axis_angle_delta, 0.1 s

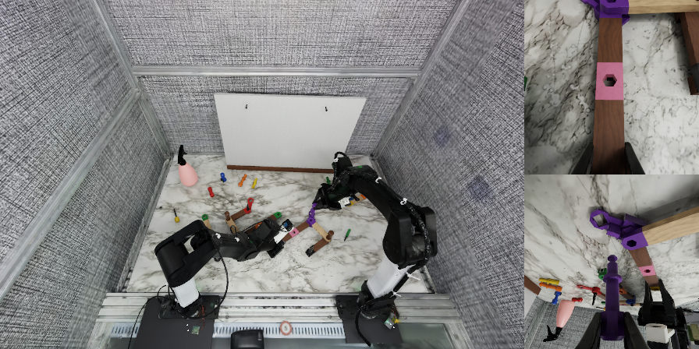R 337 -161 130, 5 51 -86, -99 -10 -12, 19. L 235 -20 19, 37 -57 -73, -84 -55 0, 26. Camera -124 59 886, 64 0 -77, 0 -100 0

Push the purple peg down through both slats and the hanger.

right position: -1.2 0.1 -1.5; rotation: 0.12 0.92 -0.36 7.3; gripper: 0.6
left position: 0.4 0.2 -0.4; rotation: 0.70 0.19 0.69 1.4; gripper: 0.0
